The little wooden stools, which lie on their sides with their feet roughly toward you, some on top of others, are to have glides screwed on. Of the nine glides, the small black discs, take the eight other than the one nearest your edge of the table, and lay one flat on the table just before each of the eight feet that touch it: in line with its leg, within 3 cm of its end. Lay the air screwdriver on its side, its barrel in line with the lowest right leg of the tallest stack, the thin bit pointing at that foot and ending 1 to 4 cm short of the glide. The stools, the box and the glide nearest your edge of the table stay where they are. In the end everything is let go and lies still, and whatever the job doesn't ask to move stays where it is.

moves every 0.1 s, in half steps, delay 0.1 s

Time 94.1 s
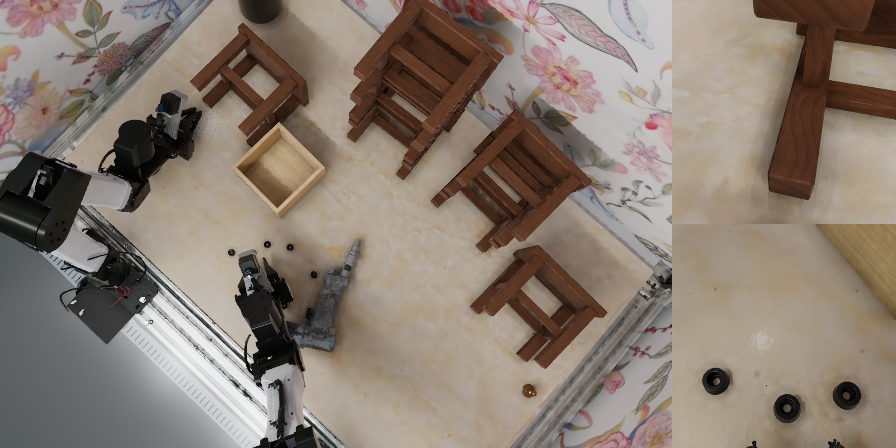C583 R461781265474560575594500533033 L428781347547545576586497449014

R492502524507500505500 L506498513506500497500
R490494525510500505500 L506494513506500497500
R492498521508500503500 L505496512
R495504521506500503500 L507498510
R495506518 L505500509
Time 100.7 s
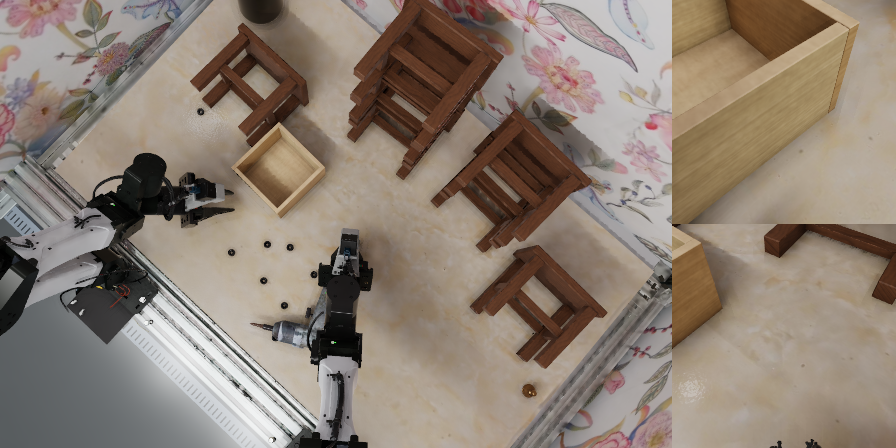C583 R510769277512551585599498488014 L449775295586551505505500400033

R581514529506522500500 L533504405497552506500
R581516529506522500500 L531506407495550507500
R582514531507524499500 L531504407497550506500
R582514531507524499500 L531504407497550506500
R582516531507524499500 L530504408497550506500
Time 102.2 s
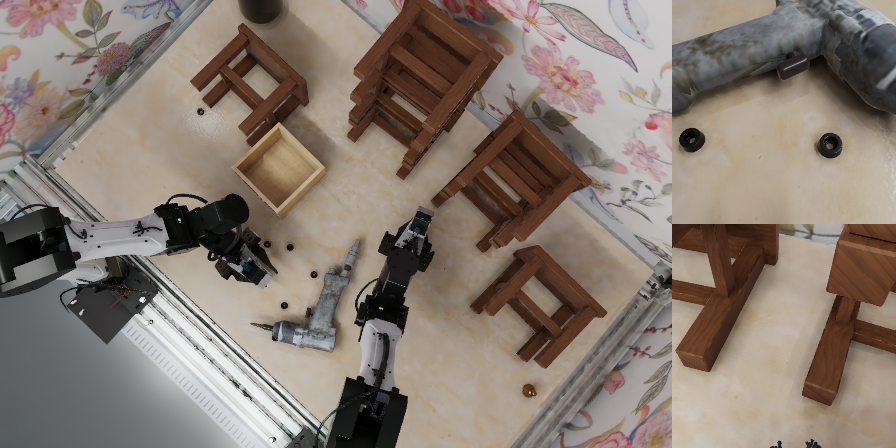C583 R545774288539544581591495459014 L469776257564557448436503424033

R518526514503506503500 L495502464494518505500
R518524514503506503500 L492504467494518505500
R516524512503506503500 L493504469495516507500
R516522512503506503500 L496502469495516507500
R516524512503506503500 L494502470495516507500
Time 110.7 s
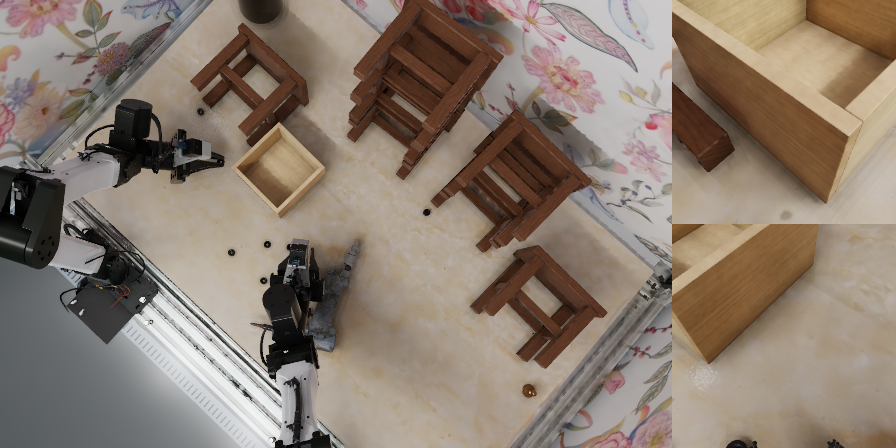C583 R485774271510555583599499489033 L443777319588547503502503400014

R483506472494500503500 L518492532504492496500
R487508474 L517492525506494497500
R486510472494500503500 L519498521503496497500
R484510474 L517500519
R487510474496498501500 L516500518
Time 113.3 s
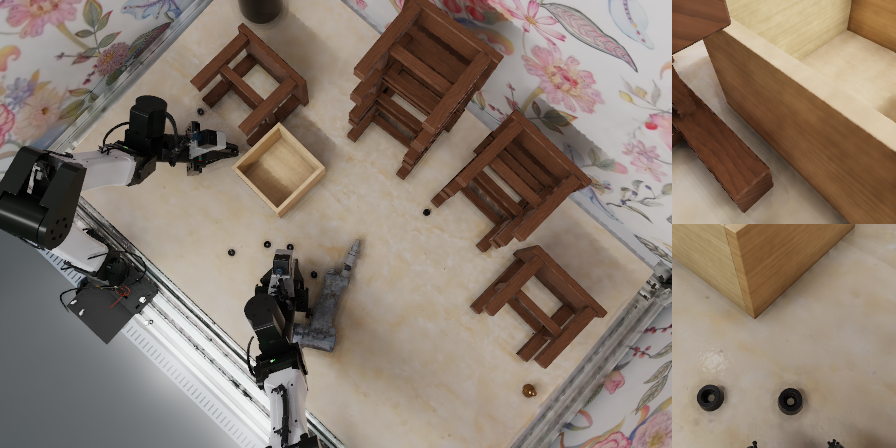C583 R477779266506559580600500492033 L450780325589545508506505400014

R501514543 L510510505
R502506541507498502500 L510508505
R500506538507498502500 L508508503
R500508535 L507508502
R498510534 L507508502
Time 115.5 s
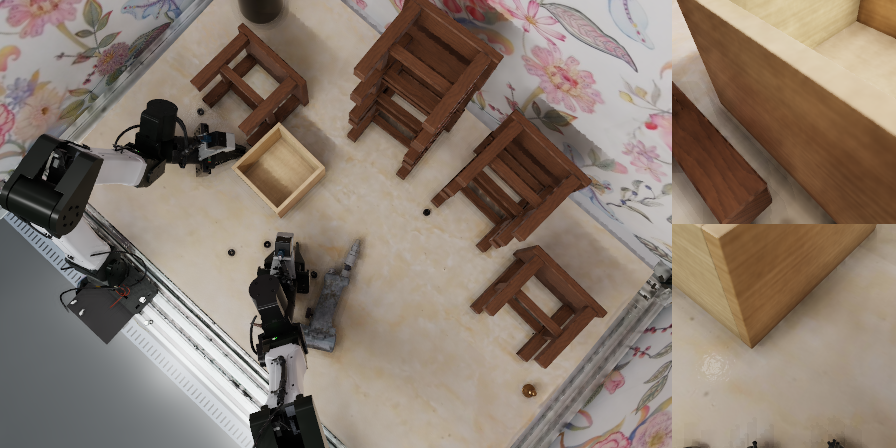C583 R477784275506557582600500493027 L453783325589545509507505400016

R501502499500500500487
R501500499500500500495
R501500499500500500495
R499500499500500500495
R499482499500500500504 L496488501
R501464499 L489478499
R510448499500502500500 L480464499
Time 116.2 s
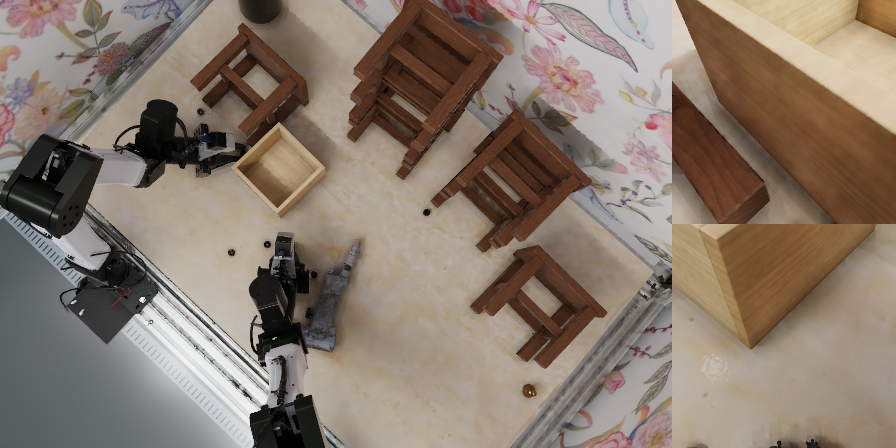C583 R477784275506558581600500493014 L453783325589545509507505400023

R519434497500504500500 L477448499
R538434498503508500500 L472446496503502500500
R553446496503512500500 L472456490
R568462489501514499500 L471468480498502504500
R576470485500516497500 L469474477498502504500
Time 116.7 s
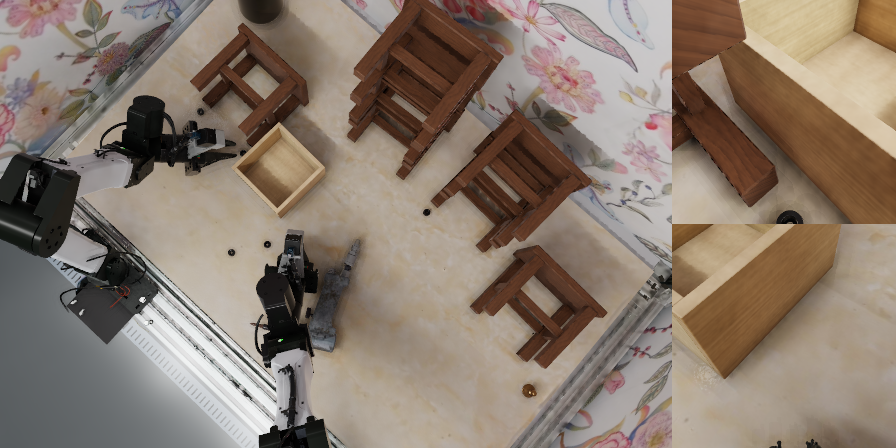C583 R484776276510557582599501488014 L448777325588547511509505401023

R580472481500516497500 L467478470500500508500
R580476478500516497500 L464486463497498511500
R580480478500516497500 L468496453495496515500
R580482478501518499500 L470500452495492518500
R579484477501518499500 L477502448496490520500
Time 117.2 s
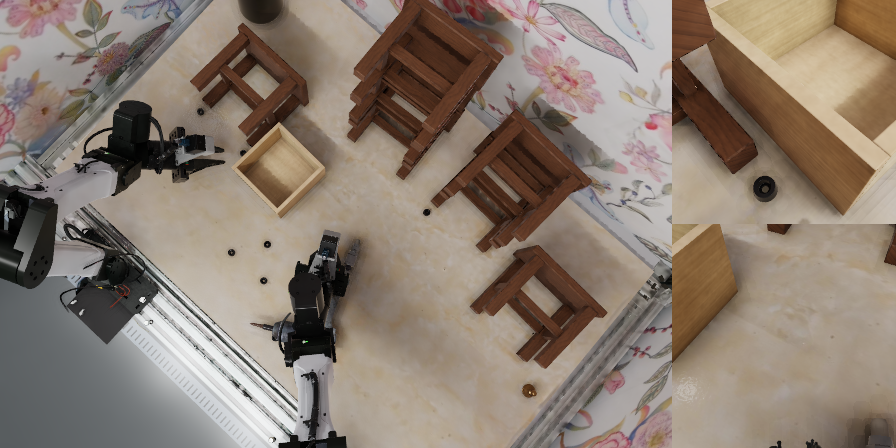C583 R501772275521555581597500474014 L443773320585551512511505401023

R579484477503516497500 L484500447495488521500
R578484478504516499500 L499500442492488521500
R577482481506516497500 L503502443490484522500
R579478485509516498500 L507506445489480524500
R577476487509516498500 L507508448489478524500
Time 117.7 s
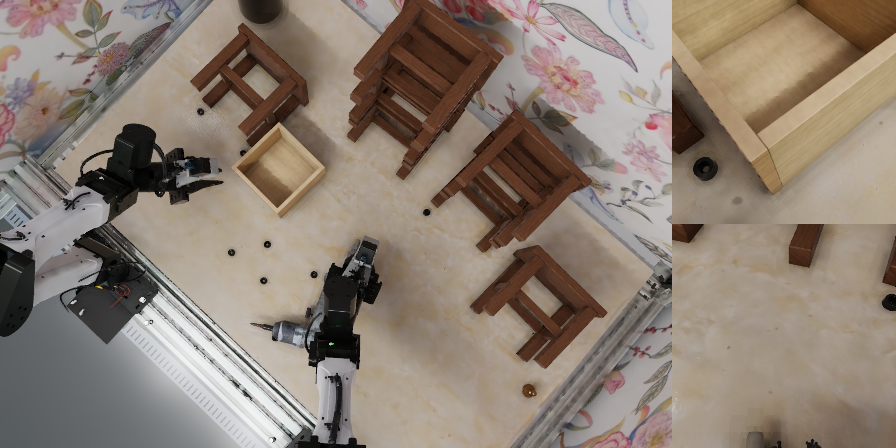C583 R519772271533555576592499461014 L443772308578561514513506401023

R578480488510516496500 L508512452489474524500
R577484490509516498500 L508514455489474524500
R575488491507516496500 L509514459489472524500
R577496492507516496500 L510512464490470525500
R577502495504516496500 L514502468492470524500
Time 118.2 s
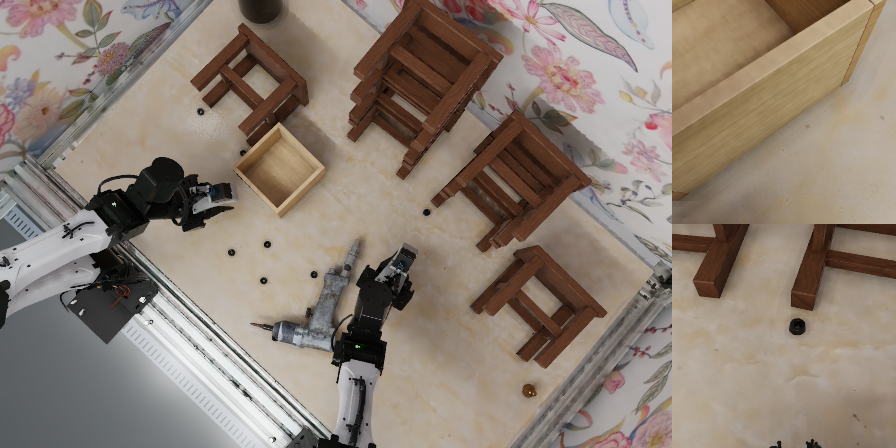C583 R536771269544552573586499449014 L448775295568572514518503402023

R579498498507518496500 L521490473496470520500
R581492503509518495500 L527484479496470517500
R582490501510518493500 L525488474495470518500
R582494498509516495500 L525488474493470519500
R580496495509516495500 L524486476495472518500
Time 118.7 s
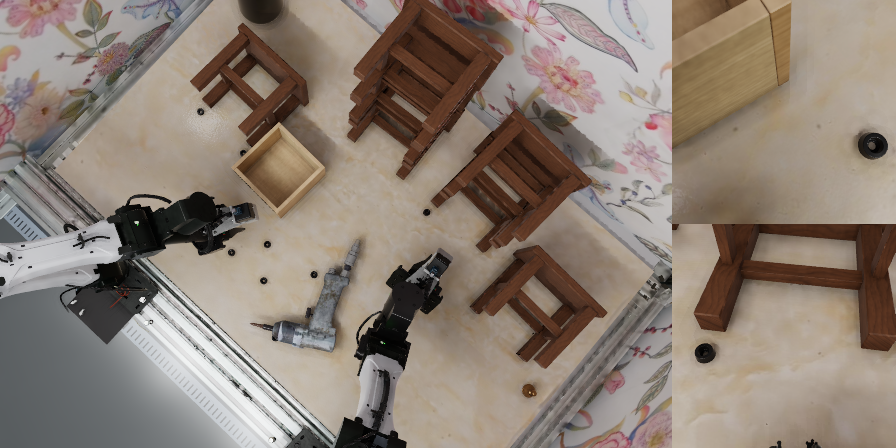C583 R553774266554551567578498438014 L454775284555582515526501403023

R554492500507510496500 L513486488498476513500
R544492504507508496500 L510488491498478510500
R536494507507506496500 L508490490498480510500
R539496508506506495500 L515488487498484510500
R537498505504504496500 L513486491498486507500
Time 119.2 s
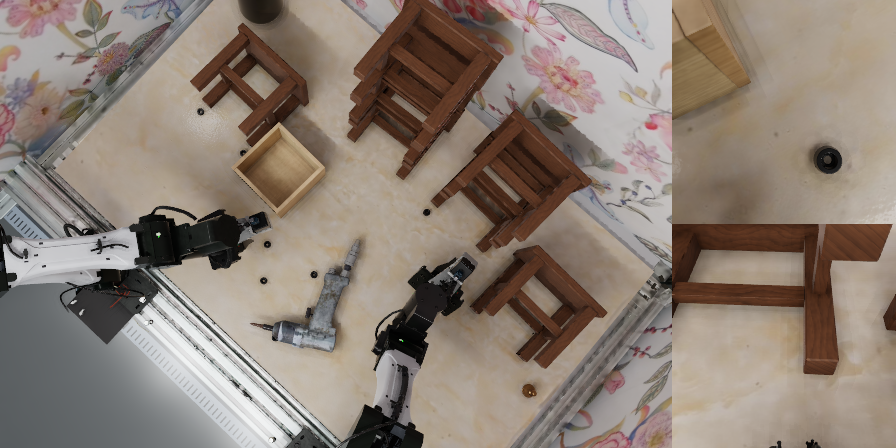C583 R565775265560549563573498432014 L458775279546587517534500406023

R526498508 L512486492500486506500
R519496512 L509486495500488506500
R513498515506500497500 L510486493500490506500
R512500513 L510486493500490506500
R514500512 L510486493503490506500
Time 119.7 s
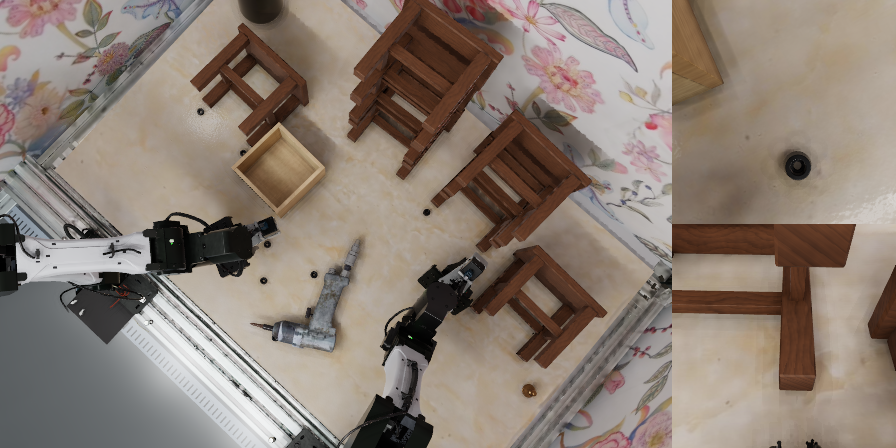C583 R569778265562549562572498430014 L460775275541590516538499408023

R515500511 L510488493503492506500
R512496511 L507488499501492504500
R508494509 L503488503503492503500
R502490509 L501488507504494502500
R502490509 L501486507
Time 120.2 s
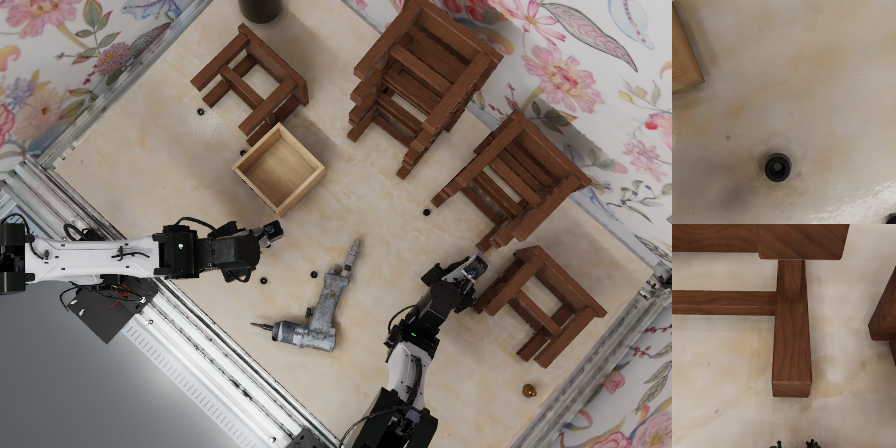C583 R571779266562548562571498430014 L461775273538591516541499409023

R503490506 L502486509
R503490506 L504486507
R503492506 L504488507
R501494504 L501494504
R500496503
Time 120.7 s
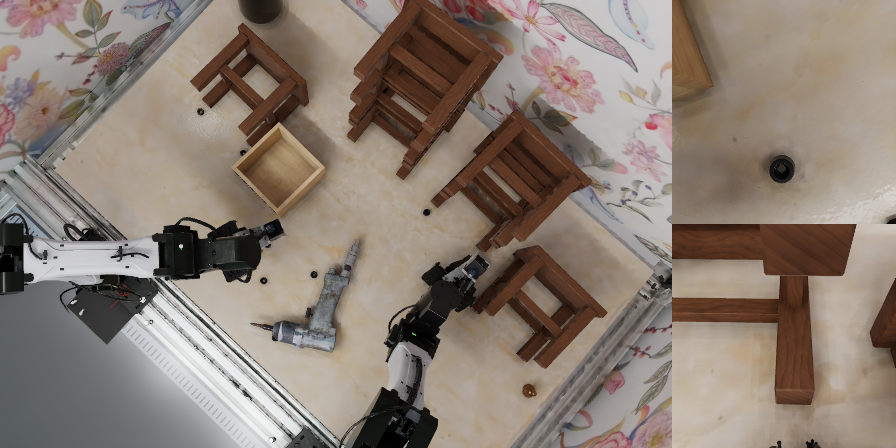C583 R572778267562547563572499430014 L462774274538591518542500409023

hold
hold
hold
hold
R504510504 L508516503499500499511
R508516506 L513532505499500499511
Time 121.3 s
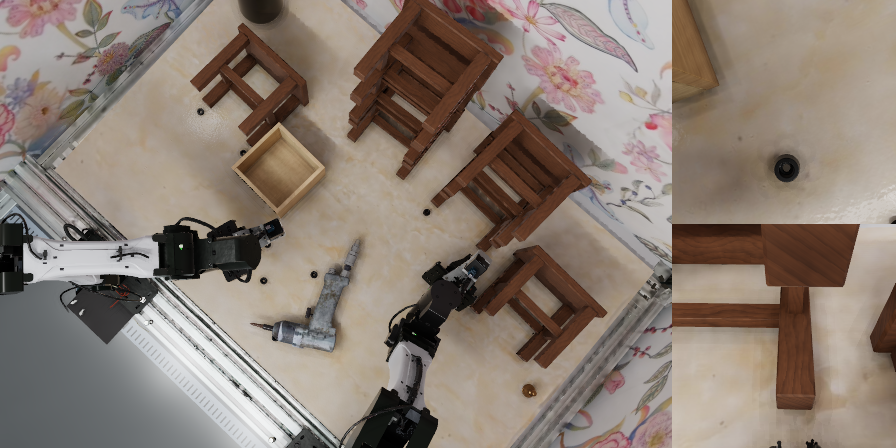C583 R572778267562546563572499430014 L462774274537591519542501409025

R511520509499502501500 L517542506499500499507
R510516508 L515544505
R510510508 L510540505
R510508505 L510534505
R508508503 L507532505
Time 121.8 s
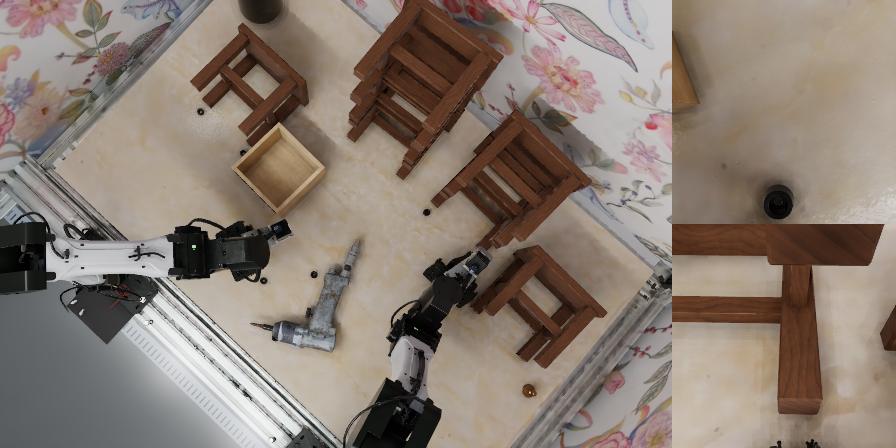C583 R573781269562547563572499430014 L465779274537591519542501409033

R508508503 L503530506
R508506503 L500532506
R508506503 L500530506
R507504502 L498528504
R506502500 L497522503
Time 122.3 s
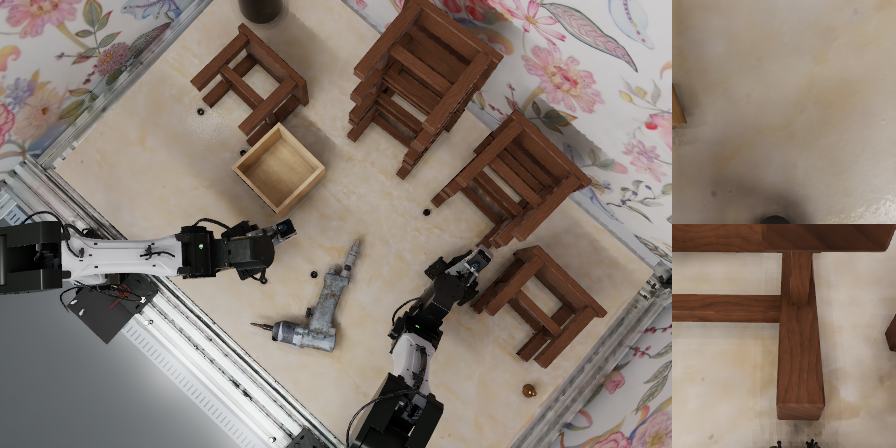C583 R574783270562548562571499430014 L467782275538591519543501410033

R506500500 L493518501
R504500502 L490516501
L490516501
L489518499
L492514500
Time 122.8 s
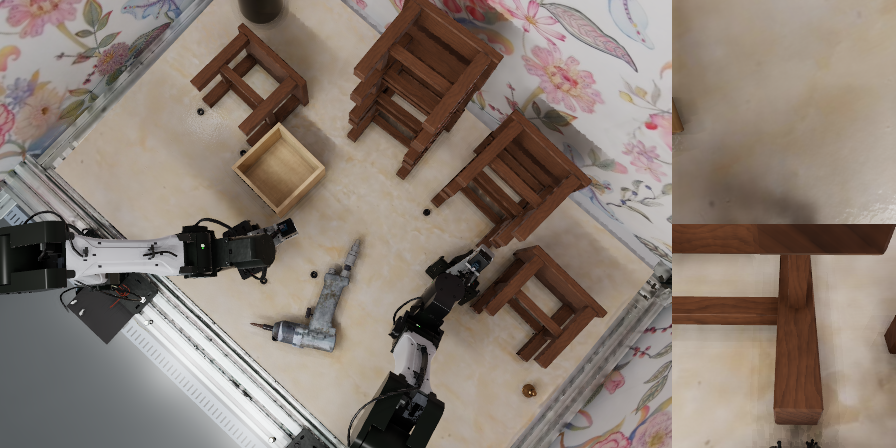C583 R574783270562547562571499430014 L467783275538590519543501410033

L496508498
hold
hold
hold
hold
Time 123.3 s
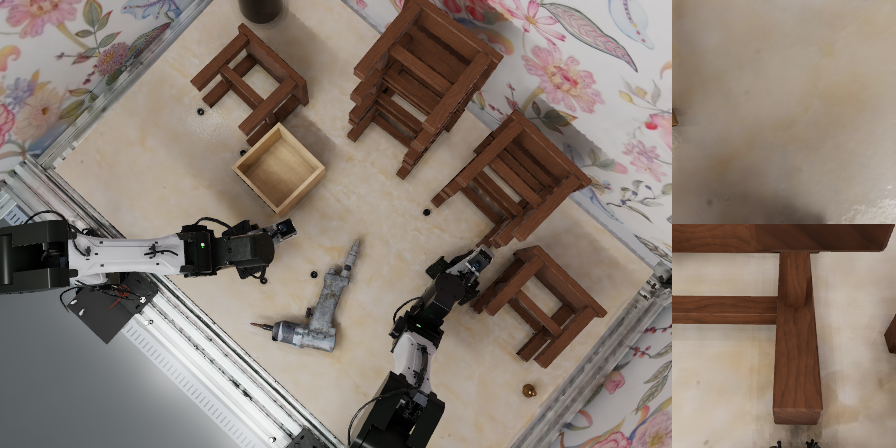C583 R574783270562547562571499430014 L466785275538591518542500409033

hold
R500500500500500500514 L499500501500500500476
R500500500500500500511 L499500501500500500476
R500500500500500500507 L500500500500500500487
hold
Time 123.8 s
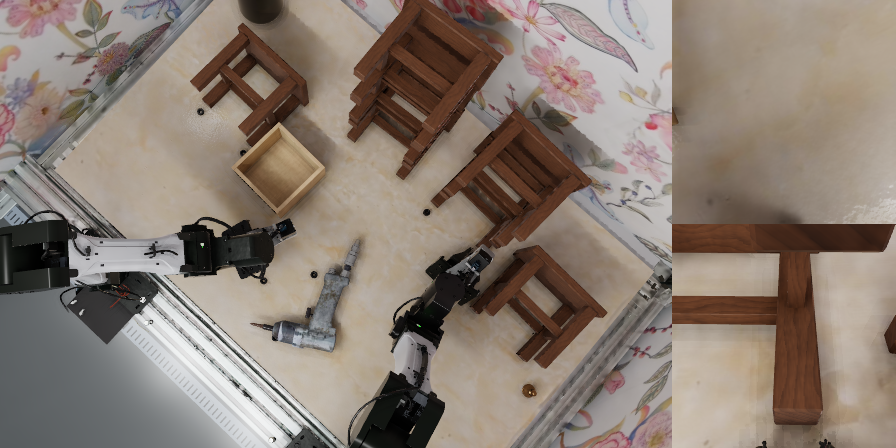C583 R574783270562547562571499430025 L466785275538591518542500409014

hold
hold
R493482495500500500508 L500486500500500500505
R486462488500500500508 L500472500
R477448483500500500505 L507460502501498501500
R467432476 L514448504
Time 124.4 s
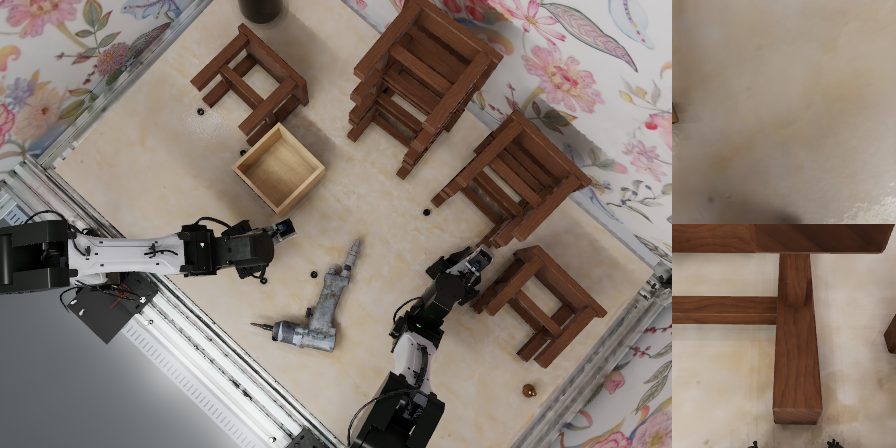C583 R574782269562547562571499430032 L466785275537591518542501409014

R452440474500502500500 L533444510504496499500
R438462473497506503500 L542446516507494502500
R415488472494508505500 L548456524510492505500
R407502469493512507500 L550468528512490511500
R407498463494514505500 L546476533512488513500
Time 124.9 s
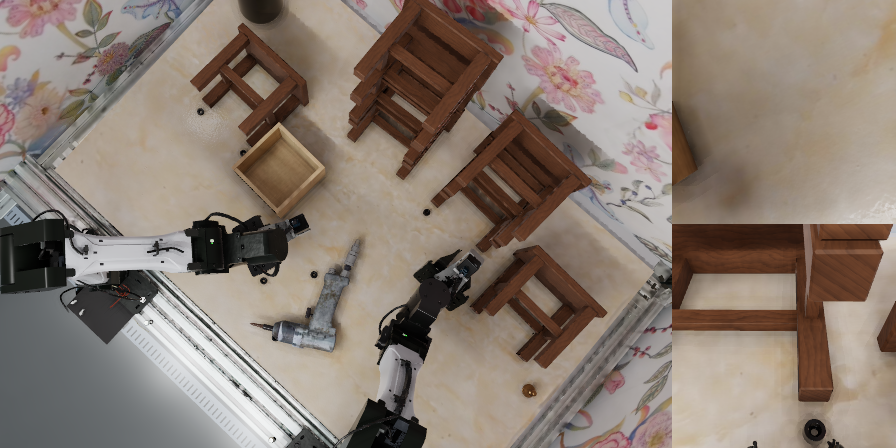C583 R565774267563546563571499430032 L474776277537591520543502410014

R413490460496518504500 L548474538512486513500
R417484456498520504500 L546472542514486512500
R420484454498520504500 L543472547514486512500
R420490451497520503500 L539476551514486512500
R420494448496520504500 L537478556514486512500
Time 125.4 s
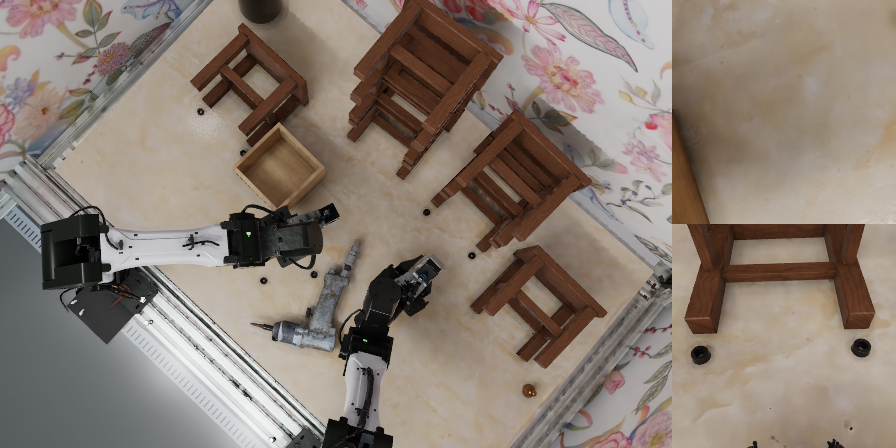C583 R546772264564548560568501427032 L486772283531591527547510412014

R420498448496522504500 L535482557514488512500
R422500447494522503500 L534484558512490513500
R422500447494524503500 L532484560512490513500
R423500448493524501500 L531484561512492513500
R426492454493526501500 L528486561513492515500
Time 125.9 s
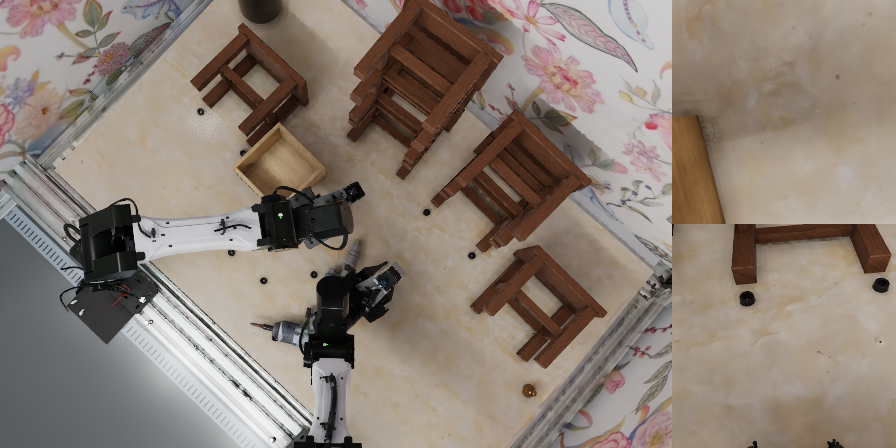C583 R528772260565551555564502423032 L497769293525591533552516416014

R427480464494528500500 L528486561513494515500
R429476470496528498500 L527488562513494515500
R431484465492528497500 L522490563512494516500
R435500459485528495500 L515494567512492516500
R437506457481530493500 L512498570512492516500
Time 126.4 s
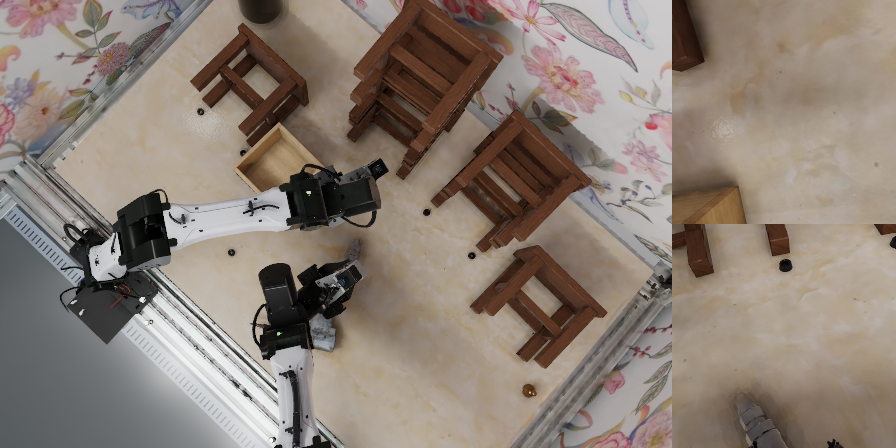C583 R509768262567554551556508417032 L506767305520590539554523419014

R438506456482530492500 L502508568512492516500
R439506453483528491500 L497514568513494515500
R469504447484522488500 L489512545511496515500
R477506448485520487500 L489514542511496512500
R483508451485518487500 L492512539511496509500
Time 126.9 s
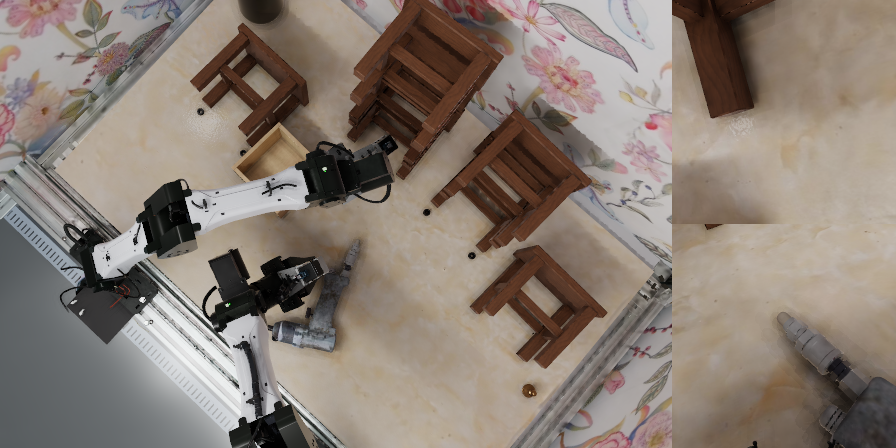C583 R492771263570559540545507411032 L508770316514589544556530422014

R476508462488516487500 L494514541511496506500
R485502462488510487500 L494510535510496505500
R492502461488508487500 L498510531508498503500
R496502463488508487500 L502510526507498502500
R493504469486506488500 L502514523507498502500
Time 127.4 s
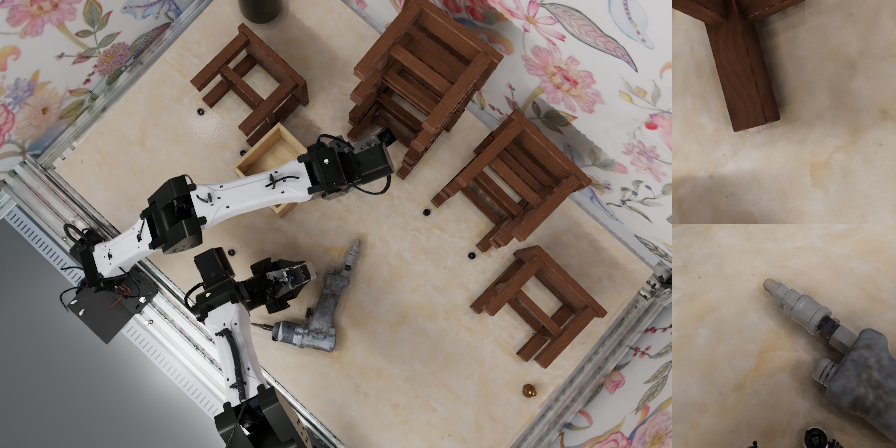C583 R487774261573560534537507407032 L507772321511588546556533424014

R490506468486504488500 L500516521507498502500
R495504467486504488500 L499514520507498502500
R495502467485504489500 L498516518506498503500
R495504467485502489500 L496518520507498505500
R495504467485502489500 L495520518507498505500
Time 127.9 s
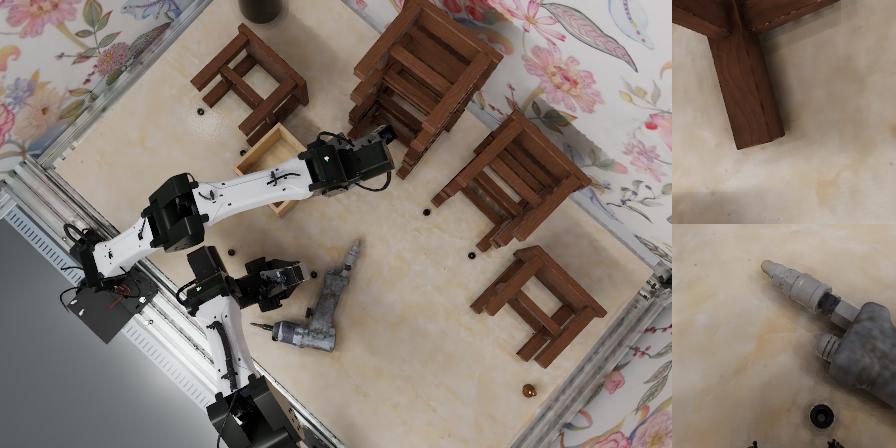C583 R484776261574559531534507406033 L508774323512587547556533424014

R500500467485500489500 L495518515505498506500
R504496469485500489500 L495514513504498504500
R507494469485500489500 L495510510504498504500
R509492471485500489500 L495506510506496503500
R509492471486498488500 L495504510506496503500
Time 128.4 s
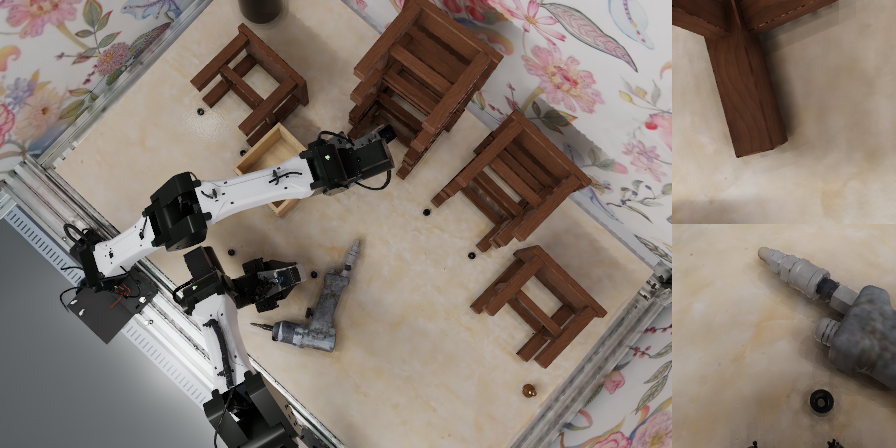C583 R482778261574560530532508406033 L508775324511587547555534424014

R509494471485498487500 L495504510506496503500
R510494472486498488500 L497506508
R510494475488498489500 L498504507
R511496482489500491500 L501498504
R511496488493500493500 L501494501
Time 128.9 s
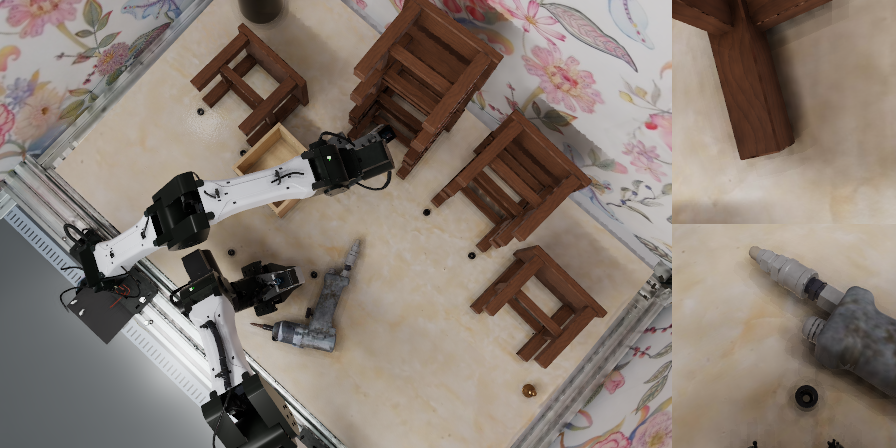C583 R482777258575559528533503406033 L507777325509587549555537425014

R507498493496500496500 L501492501
R504498499 L501494501
L501494499
L501494499
L501496499
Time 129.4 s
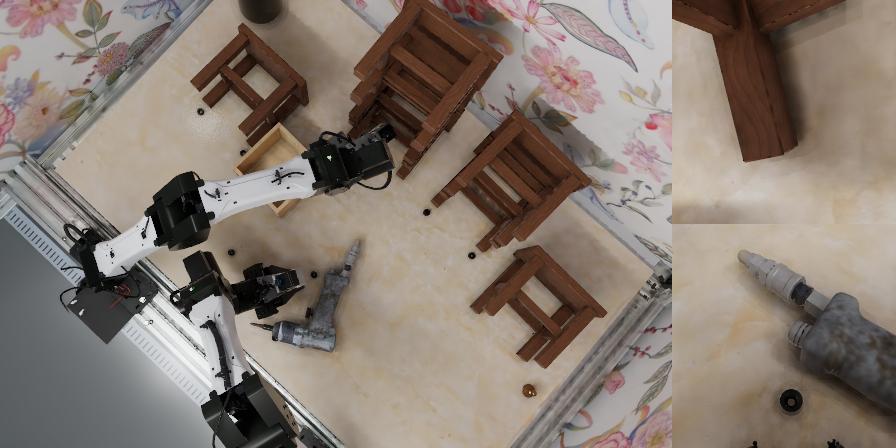C583 R483777257577559526533500405033 L507777325509586550556537426014

L501496499
L500496500
hold
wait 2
R514514506 L500512506
R525522510 L499522511499502501500
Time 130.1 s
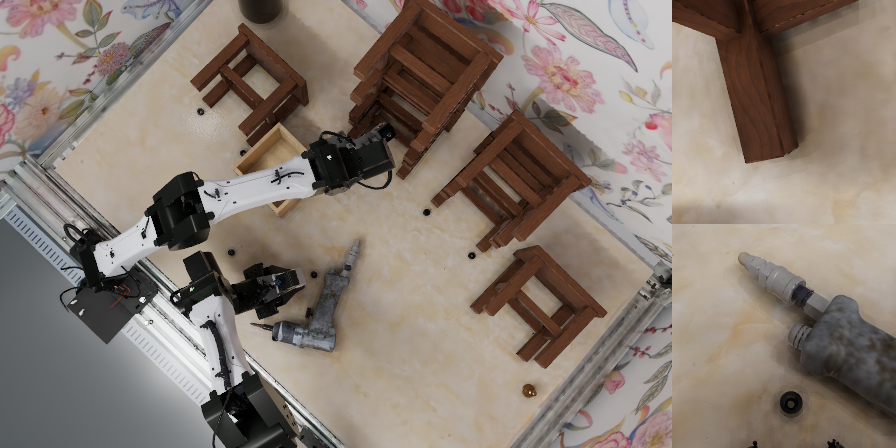C583 R483777257577558527533500406033 L507776325509586550556537426014

R529528514 L501528516
R522518518 L501530513
R516514521 L504536507497504503500
R512514519 L504536502496506504500
R515514516 L504538499496506504500
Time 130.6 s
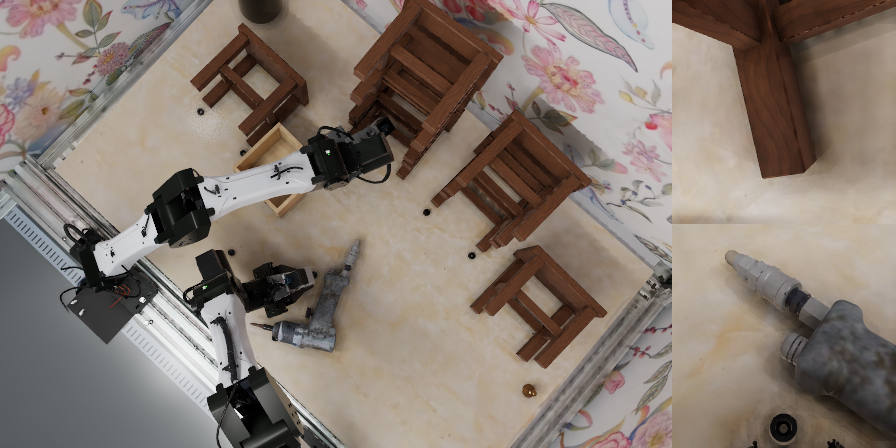C583 R487781257577558526533499406033 L507777328509586550557537427014

R516514515 L504534499497506503500
R515512516 L506530497
R513512515 L506532497
R513514515 L503536497
R511510515 L500534497497504503500
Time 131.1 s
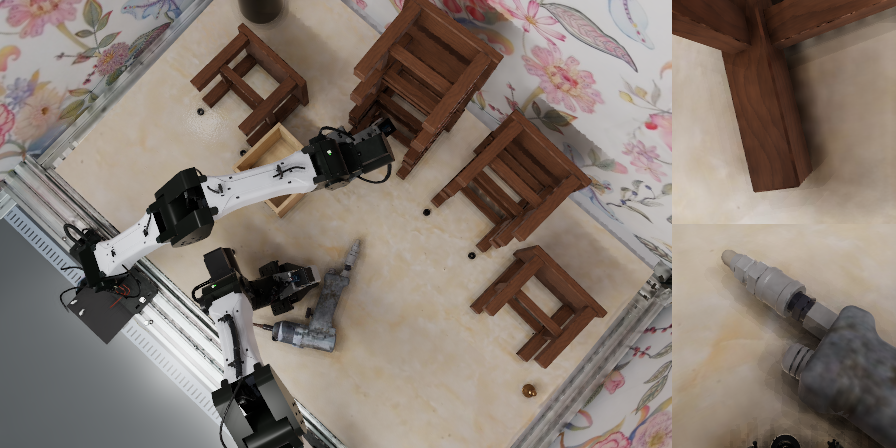C583 R490783258577558526533499406033 L508779329510586551557537427014

R506506513 L499534496496504504500
R504504510 L497532494496504504500
R502502509 L499528496496504504500
R502502509 L499528496496504504500
R502502509 L499528496496504504500
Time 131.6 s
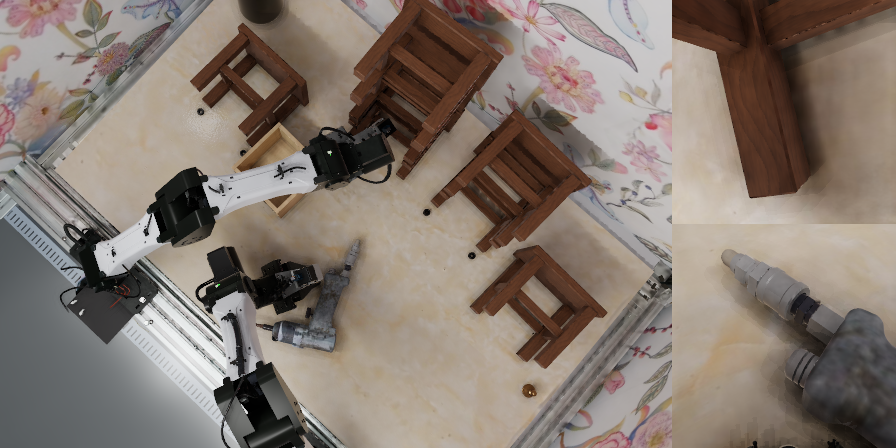C583 R491784259577558527533499406033 L508780329510586551557537427014

R503502506 L499524496496504504500
R501502504 L499518496
L500506497
hold
hold
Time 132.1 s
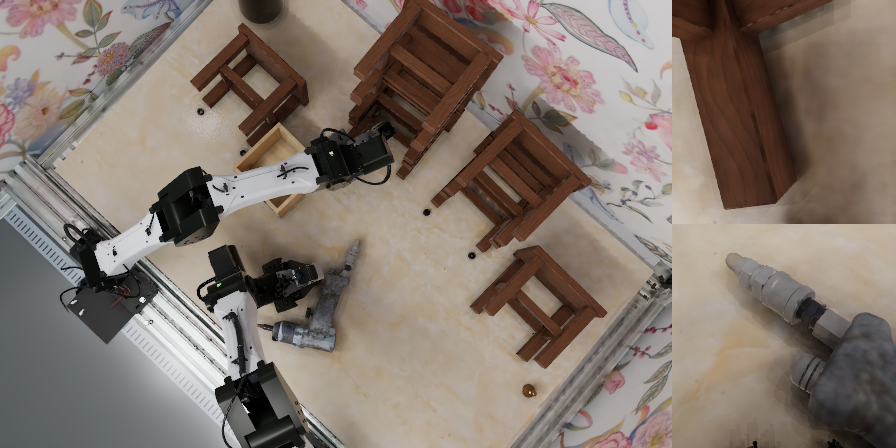C583 R491784260577558527533500406033 L508783328509587549555536425014

hold
hold
R500500500500500500476 L500498500500500500514
R500500500500500500476 L500498500500500500512
R500500500500500500487 L500500500500500500508
R500500500500500500495 L500498500
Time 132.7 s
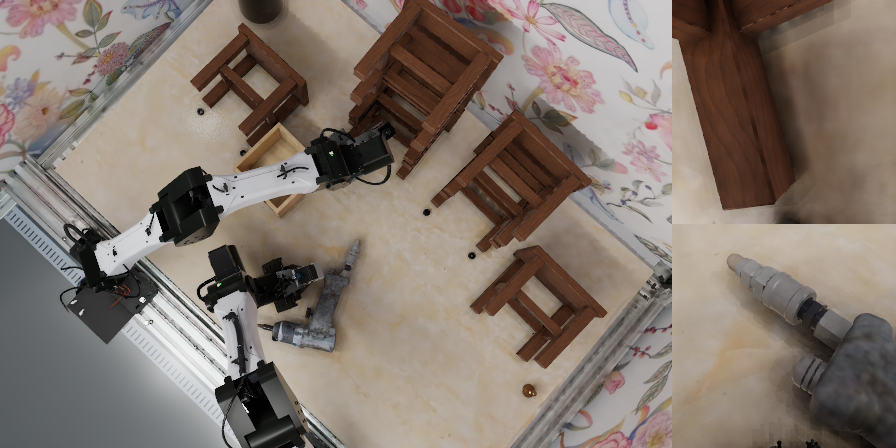C583 R491784260577558527533500406014 L508783328509587549555536425025

hold
hold
R500484500500500500505 L499488496500500500508
R497468500 L497478494500500500508
R496444498 L499464490500500500505
R493422498500496500500 L499450487
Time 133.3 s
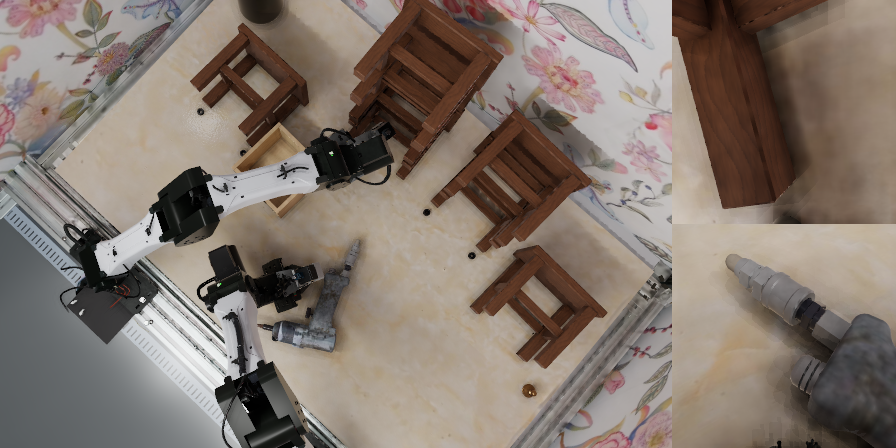C583 R492784260577558527533499406014 L507784328509587548555536425033

R497410494503492500500 L501432480
R502402490506490500500 L501420475
R516408485507488499500 L495408464499502493500
R527426479504488496500 L492392453499504490500
R544444477504486496500 L486378448498508486500
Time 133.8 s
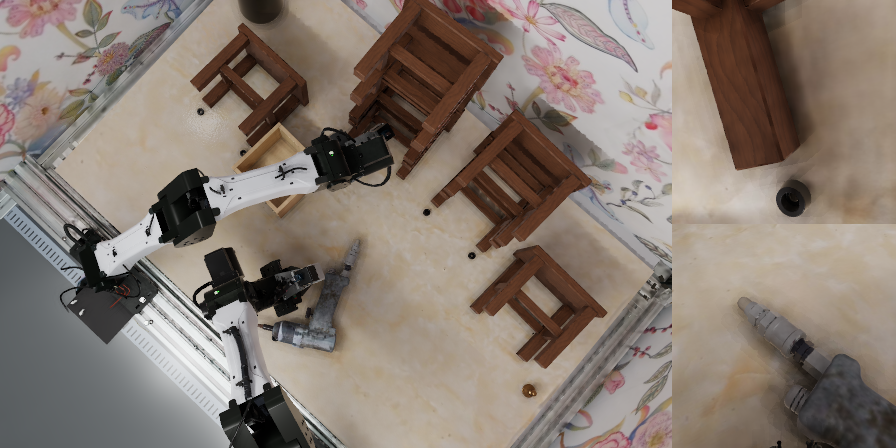C583 R493773258576558530537499407014 L506779326506588547553537423033

R556452482507486496500 L477380445497508484500
R564458488510486496500 L463398442494510484500
R564458496513486496500 L459416440492514485500
R562464500514486498500 L454434437491516484500
R564468502514486498500 L459442437492518480500
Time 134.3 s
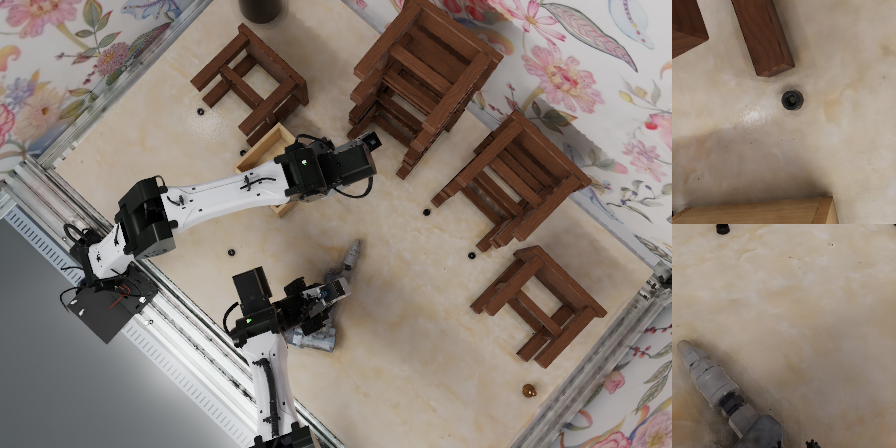C583 R506770250575557532543495410014 L498764316512590543550531419033

R562470503516484497500 L459450437494518478500
R559472506517484498500 L461454439495518477500
R558472507517482501500 L463460439494518476500
R555474510518480502500 L462464440494518476500
R553474511518478502500 L460466441493518477500
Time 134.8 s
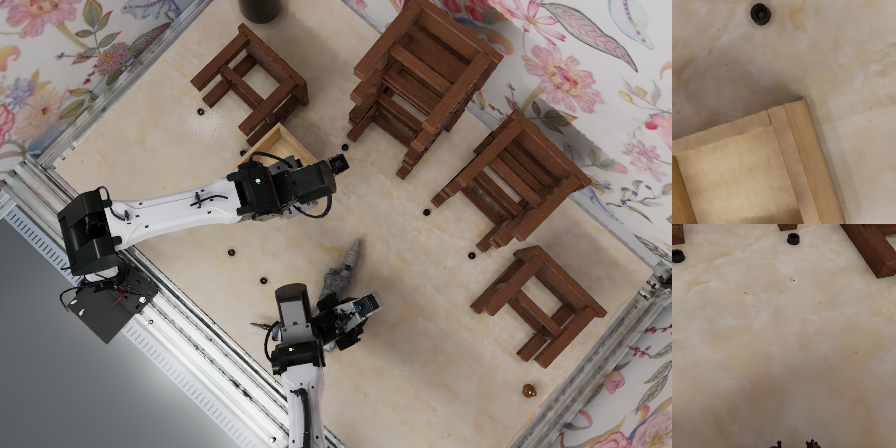C583 R522770244576554535546492412014 L484761305521591535544524413033

R552476512518478502500 L460466441494518478500
R552476515520476501500 L458470441494518478500
R553476517520476501500 L456474440494518478500
R554478518521474500500 L453484442492518480500
R553476522524474500500 L456488445492518480500
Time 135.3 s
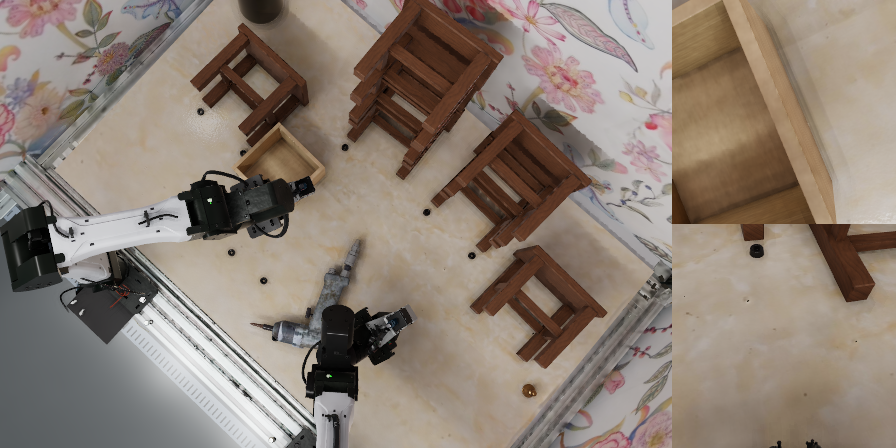C583 R537773238574555538551491415014 L472761294529591528537516409033

R553474522524472497500 L457498447494518481500
R553468525526472496500 L457502447494518481500
R554464524526472496500 L457508447494518481500
R555464525527470494500 L457510450494518481500
R556470523524470494500 L460512450494518481500
